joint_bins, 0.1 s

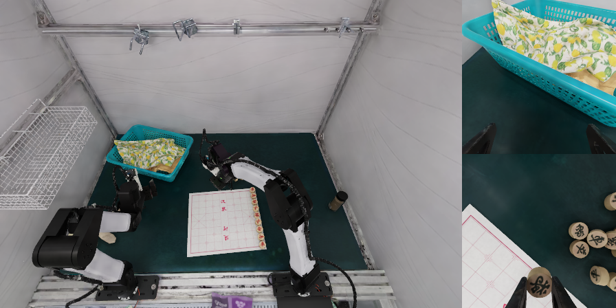R joints 36 118 90 -39 -3 -11, 384 -7 71, 28 27 -92, 73 -68 2, 25. L joints -1 89 21 43 -13 -7, 376 330 79, 88 21 -42, 24 -97 1, 93. Camera -127 -52 872, 64 -1 -77, -2 -100 0

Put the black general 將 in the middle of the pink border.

132 127 127 129 129 132 55 128 128 128 128 128 128 255
